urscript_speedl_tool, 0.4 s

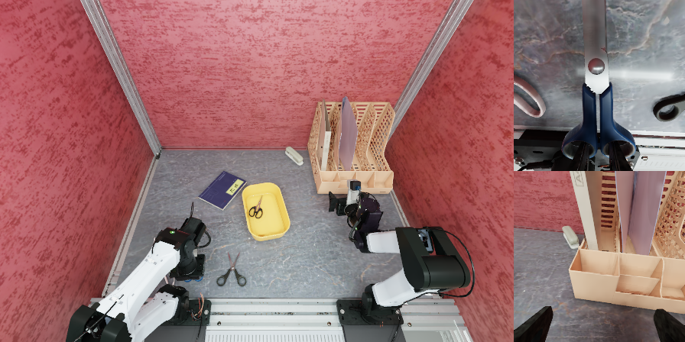R 346 773 519, -10 28 95, 99 -3 11, 92. L -206 828 223, -1 100 -7, 100 1 6, 20. Camera 892, 1 78 63, 100 -1 0

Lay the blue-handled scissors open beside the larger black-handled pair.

speedl(in_tool([0.000, 0.000, 0.000, 0.00, 0.00, 0.00]), a=5) # right
rq_move(1) # right
speedl(in_tool([-0.029, -0.010, 0.075, 0.03, -0.11, -0.01]), a=5) # left
rq_move(255) # left
